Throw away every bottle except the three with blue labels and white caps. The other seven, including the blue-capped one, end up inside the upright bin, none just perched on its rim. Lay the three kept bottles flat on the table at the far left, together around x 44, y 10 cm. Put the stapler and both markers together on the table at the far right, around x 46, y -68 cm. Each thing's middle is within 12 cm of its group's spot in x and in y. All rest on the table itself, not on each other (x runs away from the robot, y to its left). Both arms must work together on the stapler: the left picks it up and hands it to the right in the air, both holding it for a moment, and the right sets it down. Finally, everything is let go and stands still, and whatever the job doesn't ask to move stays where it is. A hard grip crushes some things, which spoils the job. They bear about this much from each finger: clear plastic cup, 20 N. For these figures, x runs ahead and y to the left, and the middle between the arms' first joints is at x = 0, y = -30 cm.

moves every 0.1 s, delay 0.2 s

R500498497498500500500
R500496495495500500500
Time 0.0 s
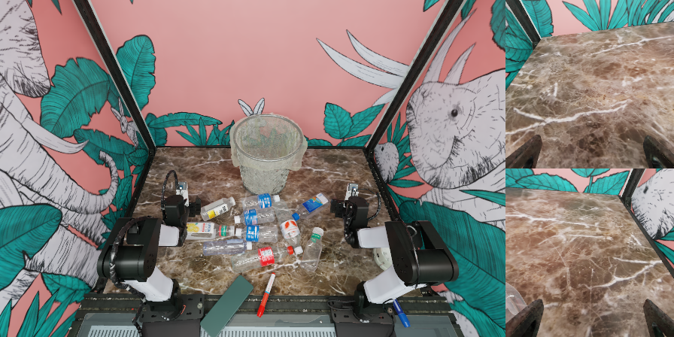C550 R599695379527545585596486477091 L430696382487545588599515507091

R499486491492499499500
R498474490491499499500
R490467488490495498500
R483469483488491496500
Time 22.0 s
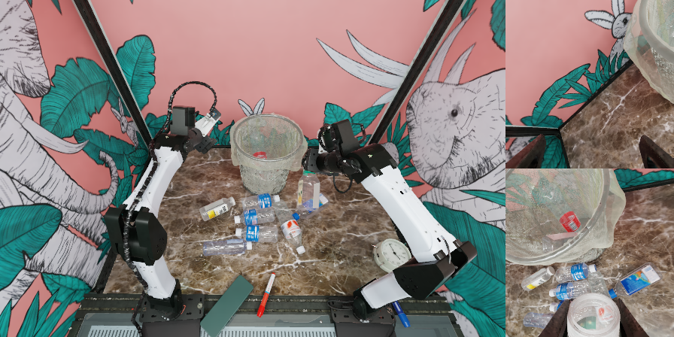C550 R546633375476575562595530500040 L455635415511554583571554455083

R502500498
R502500499
R501501499
R501502500
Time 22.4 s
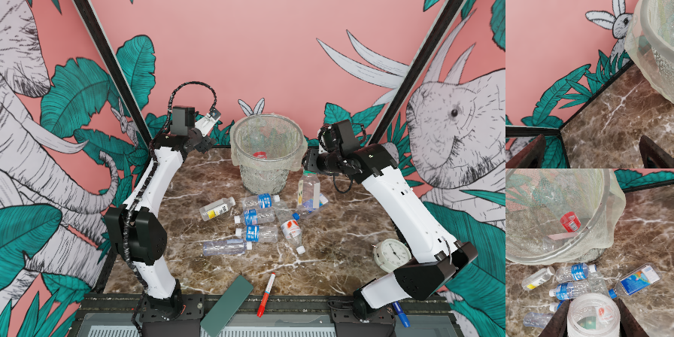C550 R546632375476574562595530501040 L454634416511554584571555455083

R501502500
R501502500
R501502500
R501502500
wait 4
R497492504503500502500 L506506493498503502500
R495483510505499503500 L512511486496506504500
R491464520511498506500 L524520469491512508500
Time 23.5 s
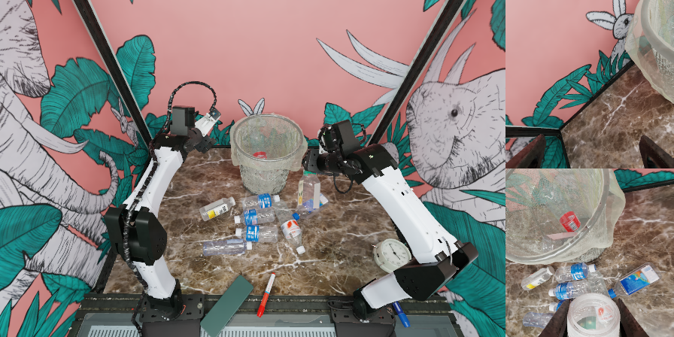C550 R546633375477575562596530501040 L454634416511553584571555455083

R487445530517498509500 L533521454489517512500
R482432541522497511500 L544520435487523514500
R480428547525496512500 L547519424487526515500
R478426552527496512500 L544522419486528516500
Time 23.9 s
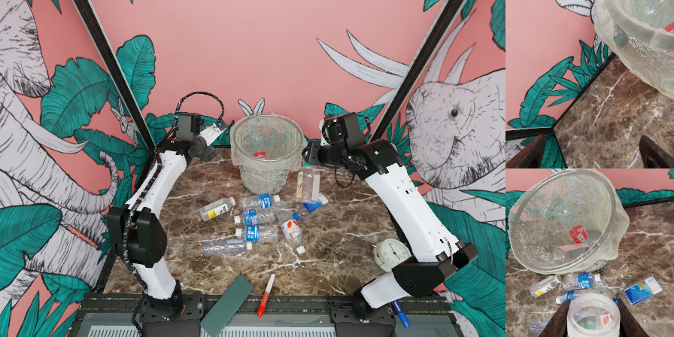C550 R545622379473566570594533505040 L460644409514563577561555443083

R478425554529496511500 L541527419485530516500
R477429556531495509500 L542532422484533517500
R477435557532495507500 L543535423483535518500
R477451555532495503500 L549535428484538519495
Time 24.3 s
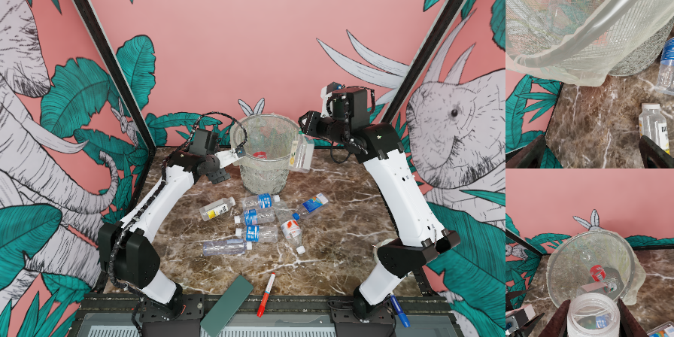C550 R540601394466543583590540516040 L475651387523574563533555423083

R478462553532495500500 L552534431485541519495
R478481552532496495500 L555533437488542518495
R477494553534496492500 L557537443490543518495
R477518553532497488500 L559536446492543517495
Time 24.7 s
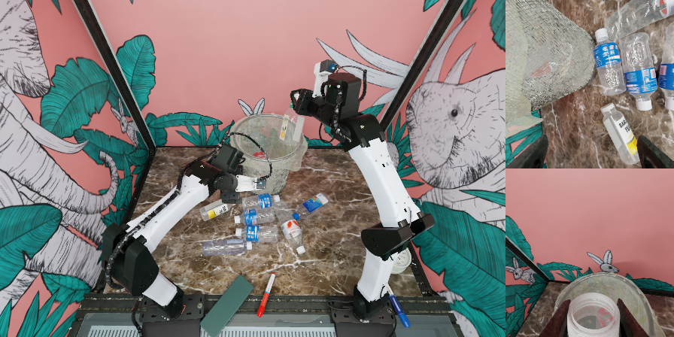C550 R534590410462519591589535530040 L492661368529585543491548413079

R477532551531498485500 L561530448495543515495
R480543543526498486500 L561526448496543514495
R483544535523498488500 L560525447497542514495
R489541525517498493500 L555527447497540514495
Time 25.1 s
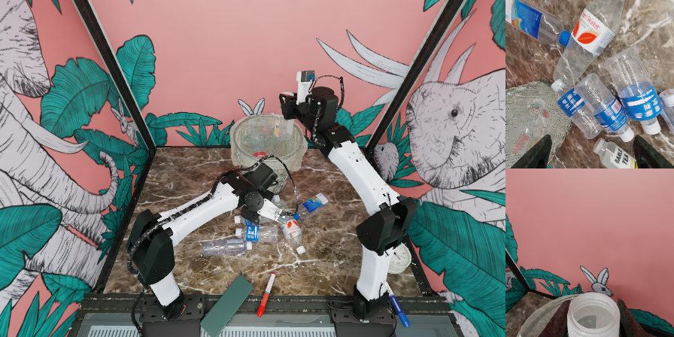C550 R528603425461506592592514538040 L513674352529592525446537424072

R492538518513498497500 L550528447497538515495
R496531511508499500500 L540527454497532513495
R497526508505499502500 L534525462497526511495
R497517506503499502514 L521522473497517508495
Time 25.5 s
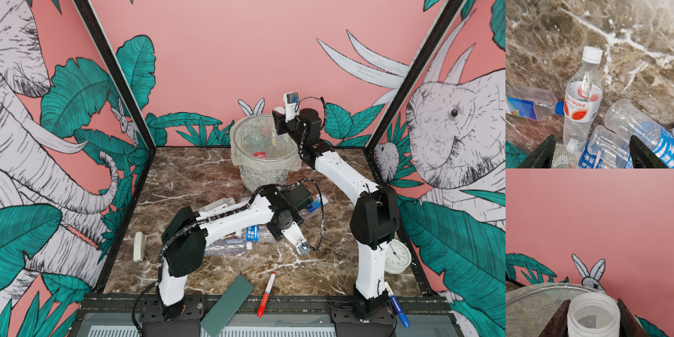C550 R524623432460504592592501540040 L534683338526596514417529453064

R498511505501499502506 L515519482497510506495
R498506505501499501522 L503512486497505505495
R498506505501499501517 L499505489497502504500
R501502498499499500511 L496500489497501503500
